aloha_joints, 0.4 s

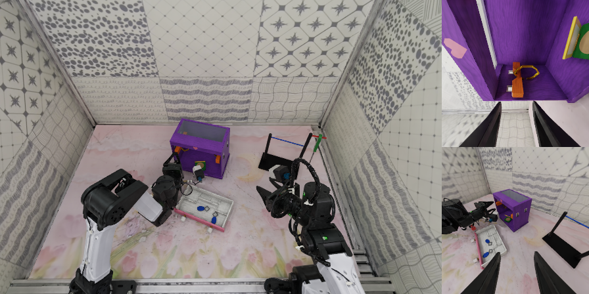R joints 7 35 30 -16 -26 -11, 254 -202 238, 78 53 -33, 56 -83 0, 51. L joints -35 122 42 81 -34 91, 442 114 119, 100 -1 -1, -1 0 -100, 49. Camera -117 -56 884, 63 -1 -78, -1 -100 1
[-0.608, 2.137, 0.728, 1.416, -0.592, 1.583, 0.52, 0.122, 0.607, 0.516, -0.277, -0.454, -0.185, 0.54]

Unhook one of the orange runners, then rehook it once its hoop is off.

[-0.568, 2.193, 0.819, 1.388, -0.537, 1.601, 0.53, 0.122, 0.607, 0.516, -0.277, -0.454, -0.185, 0.54]
